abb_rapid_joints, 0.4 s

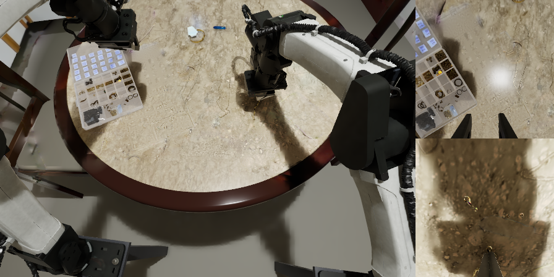R joints 26 145 130 -67 0 12, 466 -82 18, 11 5 -99, 24 -97 -2, 1. L joints -7 113 110 -64 0 -7, 463 250 191, 40 -5 -91, -1 -100 5, 29. Camera 53 -7 549, 44 10 -89, 11 -99 -6
T_ROB_R: MoveAbsJ [26.2,145.4,129.6,-67.2,0.4,12.4], vmax, fine, tool0;
T_ROB_R: g_MoveTo 0.5;
T_ROB_L: MoveAbsJ [-7.2,112.5,110.1,-63.7,-0.2,-7.4], vmax, fine, tool0;
T_ROB_L: g_MoveTo 28.5;

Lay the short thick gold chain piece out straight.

T_ROB_R: MoveAbsJ [25.9,147.0,133.0,-67.8,0.4,12.1], vmax, fine, tool0;
T_ROB_R: g_MoveTo 0.0;
